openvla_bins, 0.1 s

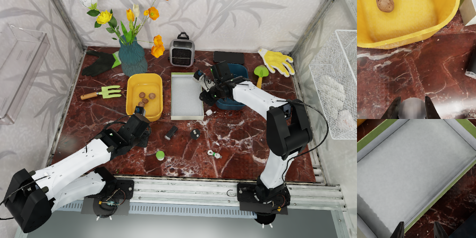R 114 -103 960, -38 5 92, 67 -67 31, 33. L -154 57 876, 10 -11 99, 98 18 -8, 26. Camera 891, 1 -45 -89

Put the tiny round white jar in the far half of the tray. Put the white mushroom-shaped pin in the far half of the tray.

131 132 126 129 126 102 94 128 128 128 128 128 128 0
